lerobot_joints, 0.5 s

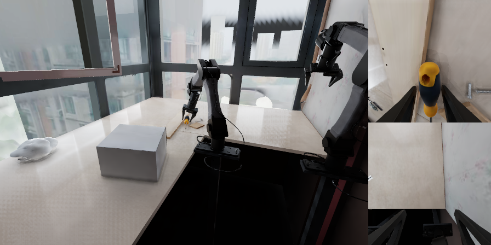R joints 14 77 99 -85 8 15, 272 -183 311, 46 -2 -89, -4 -100 1, 92. L joints 33 122 87 -47 -15 18, 332 502 21, -4 30 -95, 26 -92 -30, 50. Camera -777 114 446, 88 32 -36, 35 -94 0
{"right_j1.pos": 14.5, "right_j2.pos": 76.6, "right_j3.pos": 99.1, "right_j4.pos": -85.2, "right_j5.pos": 8.5, "right_j6.pos": 14.8, "right_grip.pos": 100, "left_j1.pos": 33.0, "left_j2.pos": 121.5, "left_j3.pos": 86.8, "left_j4.pos": -46.9, "left_j5.pos": -15.1, "left_j6.pos": 17.9, "left_grip.pos": 55}

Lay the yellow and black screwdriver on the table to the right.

{"right_j1.pos": 14.5, "right_j2.pos": 76.6, "right_j3.pos": 99.1, "right_j4.pos": -85.2, "right_j5.pos": 8.5, "right_j6.pos": 14.8, "right_grip.pos": 100, "left_j1.pos": 33.0, "left_j2.pos": 121.8, "left_j3.pos": 86.8, "left_j4.pos": -46.5, "left_j5.pos": -15.3, "left_j6.pos": 17.1, "left_grip.pos": 51}
